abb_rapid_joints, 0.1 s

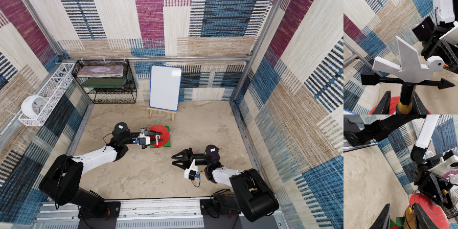R joints 19 75 12 62 -72 -65, 181 -77 177, -1 100 0, 44 0 90, 30. L joints -29 89 45 44 60 40, 276 -9 246, 3 -100 0, -78 -2 -62, 28. Camera -107 -65 902, 62 -1 -78, -2 -100 -1
T_ROB_R: MoveAbsJ [19.1,75.1,12.4,62.3,-71.6,-65.1], vmax, fine, tool0;
T_ROB_R: g_MoveTo 30.0;
T_ROB_L: MoveAbsJ [-28.5,89.1,44.6,44.0,59.6,40.1], vmax, fine, tool0;
T_ROB_L: g_MoveTo 28.4;

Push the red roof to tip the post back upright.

T_ROB_L: MoveAbsJ [-24.7,92.0,54.3,37.9,62.3,29.5], vmax, fine, tool0;
T_ROB_L: g_MoveTo 27.6;
